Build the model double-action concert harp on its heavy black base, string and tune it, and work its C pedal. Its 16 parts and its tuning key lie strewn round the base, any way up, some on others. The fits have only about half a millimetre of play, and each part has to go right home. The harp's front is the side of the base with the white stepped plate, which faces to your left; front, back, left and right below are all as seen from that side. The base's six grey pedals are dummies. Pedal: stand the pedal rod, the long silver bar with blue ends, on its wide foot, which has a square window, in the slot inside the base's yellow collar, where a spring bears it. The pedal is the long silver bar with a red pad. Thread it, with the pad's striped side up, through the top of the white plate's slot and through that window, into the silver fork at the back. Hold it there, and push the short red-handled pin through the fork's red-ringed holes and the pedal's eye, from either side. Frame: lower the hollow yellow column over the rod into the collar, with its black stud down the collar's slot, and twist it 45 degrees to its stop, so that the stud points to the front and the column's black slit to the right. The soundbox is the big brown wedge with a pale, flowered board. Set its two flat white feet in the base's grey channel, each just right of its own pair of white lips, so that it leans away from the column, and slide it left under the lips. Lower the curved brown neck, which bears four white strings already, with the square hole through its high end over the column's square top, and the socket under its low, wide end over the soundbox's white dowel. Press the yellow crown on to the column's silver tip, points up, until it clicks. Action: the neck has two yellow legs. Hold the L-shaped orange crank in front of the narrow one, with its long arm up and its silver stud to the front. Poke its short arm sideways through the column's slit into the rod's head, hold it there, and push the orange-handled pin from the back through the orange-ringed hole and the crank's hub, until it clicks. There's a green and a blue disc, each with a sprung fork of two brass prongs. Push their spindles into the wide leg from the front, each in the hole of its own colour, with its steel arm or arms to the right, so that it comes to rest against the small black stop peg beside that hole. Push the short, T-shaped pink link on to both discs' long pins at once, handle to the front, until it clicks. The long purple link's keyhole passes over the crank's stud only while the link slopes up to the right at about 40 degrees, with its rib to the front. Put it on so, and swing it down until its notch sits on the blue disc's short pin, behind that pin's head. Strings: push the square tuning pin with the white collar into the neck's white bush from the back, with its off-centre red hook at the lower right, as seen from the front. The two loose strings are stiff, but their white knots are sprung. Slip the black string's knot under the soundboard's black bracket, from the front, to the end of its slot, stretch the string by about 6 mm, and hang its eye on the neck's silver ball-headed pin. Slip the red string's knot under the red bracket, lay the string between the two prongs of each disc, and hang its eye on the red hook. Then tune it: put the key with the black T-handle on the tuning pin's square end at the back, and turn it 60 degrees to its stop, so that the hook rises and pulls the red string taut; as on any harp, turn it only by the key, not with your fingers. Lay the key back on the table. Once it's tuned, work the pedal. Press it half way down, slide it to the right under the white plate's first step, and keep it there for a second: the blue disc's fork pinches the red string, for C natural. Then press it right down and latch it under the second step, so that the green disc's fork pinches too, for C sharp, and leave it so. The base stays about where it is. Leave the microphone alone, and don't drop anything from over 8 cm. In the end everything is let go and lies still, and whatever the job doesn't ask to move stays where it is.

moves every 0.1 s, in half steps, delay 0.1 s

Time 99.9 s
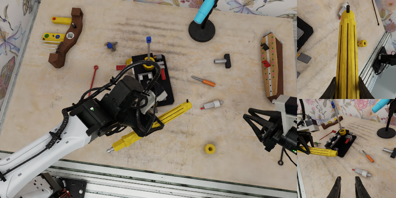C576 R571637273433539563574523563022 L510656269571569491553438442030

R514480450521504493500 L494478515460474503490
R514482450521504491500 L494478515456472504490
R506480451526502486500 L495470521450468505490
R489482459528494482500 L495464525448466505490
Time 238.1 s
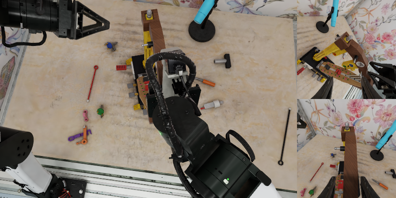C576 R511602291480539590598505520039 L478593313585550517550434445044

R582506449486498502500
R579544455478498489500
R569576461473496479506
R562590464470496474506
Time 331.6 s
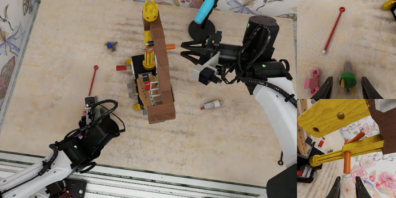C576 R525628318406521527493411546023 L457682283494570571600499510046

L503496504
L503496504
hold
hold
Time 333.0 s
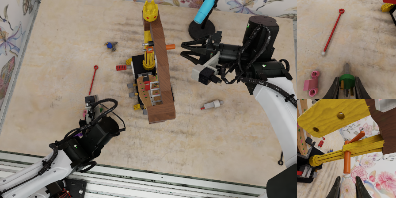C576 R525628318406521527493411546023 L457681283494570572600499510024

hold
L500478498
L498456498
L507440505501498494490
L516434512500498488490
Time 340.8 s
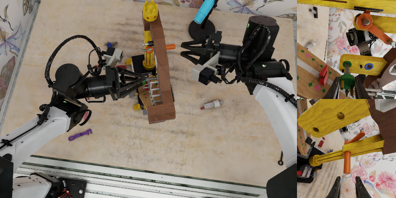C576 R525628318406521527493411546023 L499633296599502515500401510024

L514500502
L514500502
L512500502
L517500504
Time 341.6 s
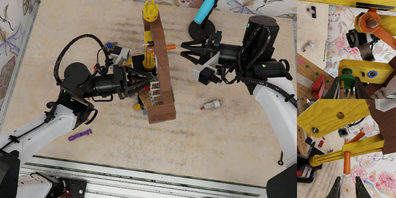C576 R525628318406521527493411546023 L504633297599502515501400510024

hold
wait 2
L502500500498500500514
L500500500498500500508
L500500500500500500506
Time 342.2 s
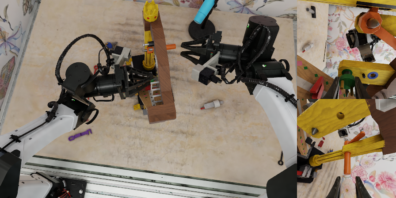C576 R525628318406521527493411546023 L504633297599502515500400510029

hold
L498504500
L498504500
L498504500
L486504500
L474504501
L461504497
L455504494
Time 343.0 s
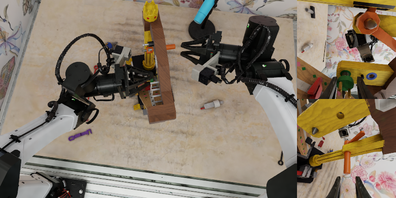C576 R525628318406521527493411546023 L504633298599502515500400510032

L456500488
L466490484
L471488482
L472490484
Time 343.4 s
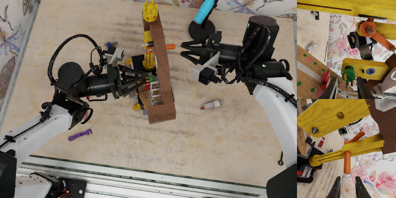C576 R525628318406521527493411546023 L499634298599503516501401511031

L472494484
L472492486
L472492486
L476492485
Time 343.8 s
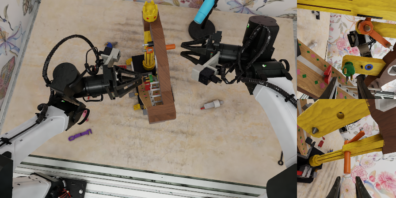C576 R525628318406521527493411546023 L496634297599503516501401512031

L482492486
L488492487
L488492487
L489492489
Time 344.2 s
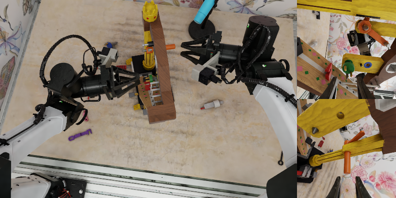C576 R525628318406521527493411546023 L495634297599502516501401512031

L489492489
L491492491
L495496495
hold
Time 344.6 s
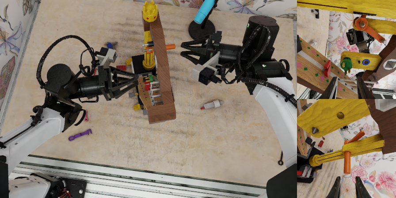C576 R525628318406521527493411546023 L494633296599502515500401511031

hold
hold
hold
L492508513506494503500
L483516524513490508500
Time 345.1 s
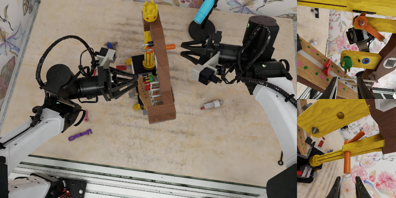C576 R525628318406521527493411546023 L493633296599502515500400510031

L472530544522484515500
L465544559527478521500
L463552569530478526500
L466558577532476532500
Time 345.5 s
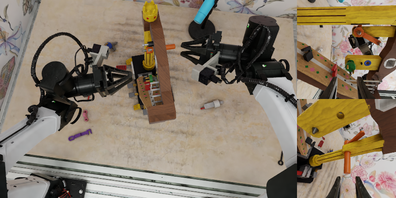C576 R525628318406521527493411546023 L489636300598505521506400498031

L468558577535480534500
L467558571537482535500
L465562569535484538505
L463564569536484542505
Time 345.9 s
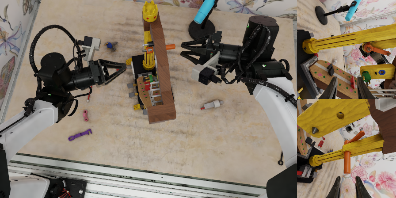C576 R525628318406521527493411546023 L483642310594514532521404480032

L463564569534486544500
L461566568530488546500
L460566562529490549500
L459566558527494549500
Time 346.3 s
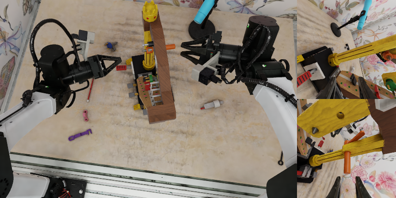C576 R525628318406521527493411546023 L477649320587524542540416465036

L460564552527498549500
L464562547527500549500
L465560541527504549500
L467558539525506551500
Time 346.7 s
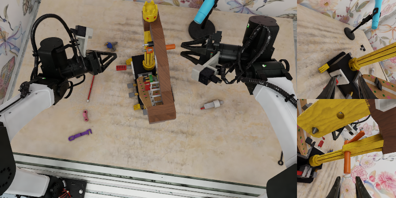C576 R525628318406521527493411546023 L471655327581535548557433452036

L467554537525508551500
L466552535525510549500
L468552531523512549500
L467554529521514550500
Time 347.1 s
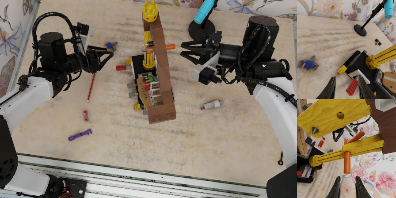C576 R525628318406521527493411546023 L467660332574544551567456440036

L467552529521516550500
L467552527521518550500
L465554527518518548500
L465554525516520548500
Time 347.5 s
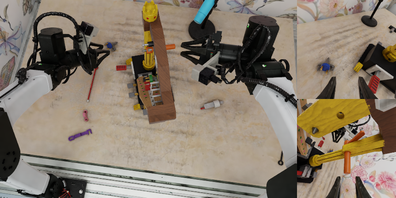C576 R525628318406521527493411546023 L462664337566553553569484429036

L467554525512518545500
L471550522509514539500
L476546517504512532500
L482542515499506524500
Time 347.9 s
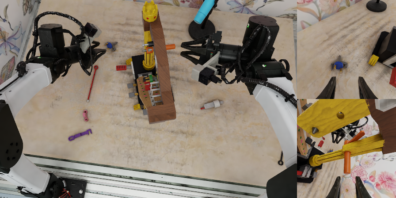C576 R525628318406521527493411546023 L458668340561559553564502423036

L484538514496502517500
L486536514495500511500
L486536514493498509500
L486534516493496509500
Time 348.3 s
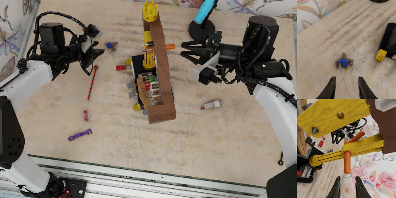C576 R525628318406521527493411546023 L456670342558562553562509422036

L490532513493496507500
L493528509493496505500
L495526507492498503500
L495522505492498503500
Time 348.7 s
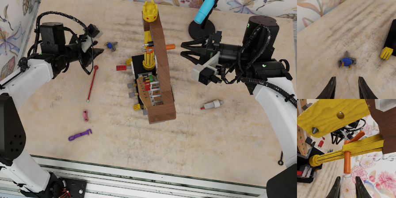C576 R525628318406521527493411546023 L455672344556563554562511422036

L497520504492498503500
L497520504492498501500
L499522504492498501500
L498520502492498501500
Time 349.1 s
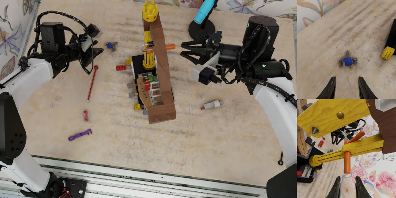C576 R525628318406521527493411546023 L455673344556564553562512422036

L498514498494498501500
L498506498
hold
hold
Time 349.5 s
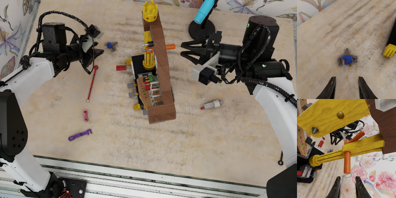C576 R525628318406521527493411546023 L454675344555566552562510422036

hold
L511506507
L522516513
L527522519
L527524521
L533518520
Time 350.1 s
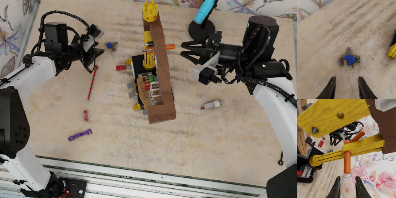C576 R525628318406521527493411546023 L454678346554567552563509423036

L533510520
L526502517
L522502515
L522502513
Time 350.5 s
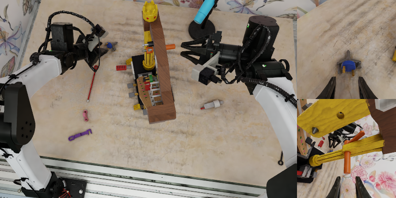C576 R525628318406521527493411546023 L457681348554567551563509423036

L524504513
L526508511
L526508513
L524506511
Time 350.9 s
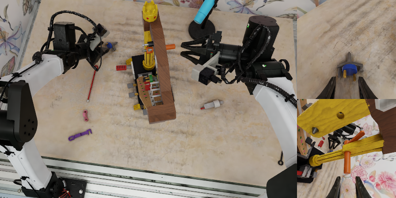C576 R525628318406521527493411546023 L458682349554567552563509423036

L521500509
L519496506
L517494506
L517494504
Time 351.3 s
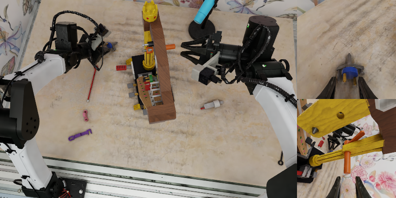C576 R525628318406521527493411546023 L459683350553567552563509423036

L517496504
L514498502
L510500501
hold
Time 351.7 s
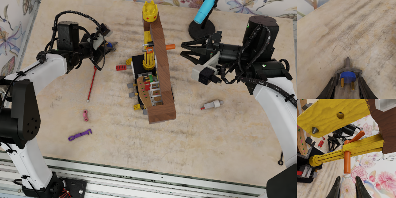C576 R525628318406521527493411546023 L461683351554566552563510423036

hold
hold
hold
hold
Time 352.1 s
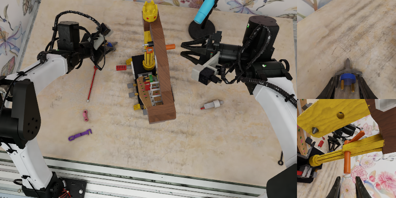C576 R525628318406521527493411546023 L461683351554565553563510423036

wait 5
L500502498498500500464
L500502498498500500464
L500502498498500500476
L500502498498500500476
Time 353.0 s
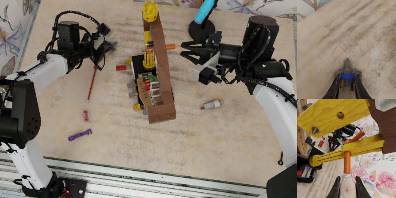C576 R525628318406521527493411546023 L461683351554565553563510423025

L500502498498500500476
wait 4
L500480498
L500458498
L508438487496500497490
L519418475493502493490
L530404464489498479490
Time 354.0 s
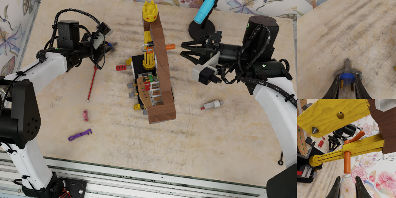C576 R525628318406521527493411546023 L461682350554568550563506423025

L539390462489496465490
L542390464488492455490
L539402459485490450490
L537416457481490448490
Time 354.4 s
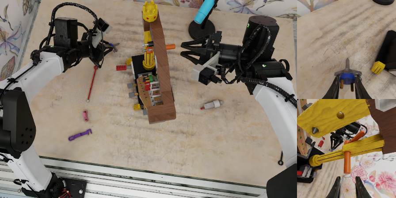C576 R525628318406521527493411546023 L465673344560566546567491426025

L537418459481490446490
L537408463483490446490
L536400465485492446490
L535392461485494446490
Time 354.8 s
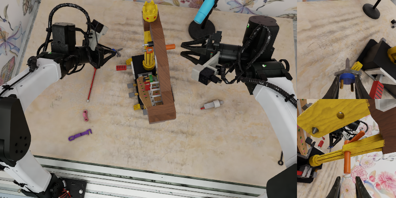C576 R525628318406521526493411546023 L468670337569560541568464436025

L535392459484498444490
L534392451482502444490
L533392447482504444490
L533390443483508446490
